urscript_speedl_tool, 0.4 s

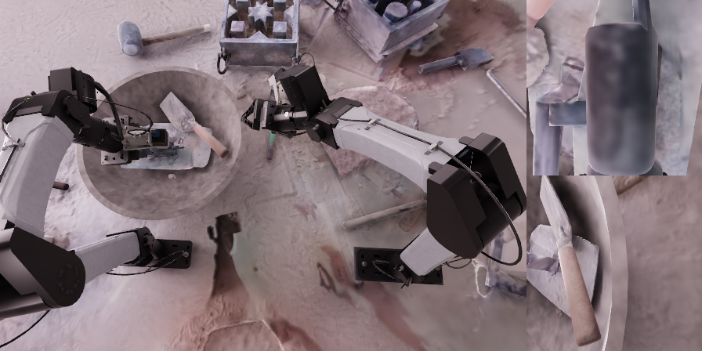R -28 614 313, -68 68 27, 72 68 11, 79. L -306 603 238, 20 97 15, 5 14 -99, 35. Camera 762, -2 96 27, 100 2 0

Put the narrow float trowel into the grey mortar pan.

speedl(in_tool([0.000, 0.000, 0.000, 0.00, 0.00, 0.00]), a=5) # right
rq_move(34) # right
speedl(in_tool([-0.017, -0.001, 0.067, -0.02, 0.01, -0.01]), a=5) # left
rq_move(255) # left
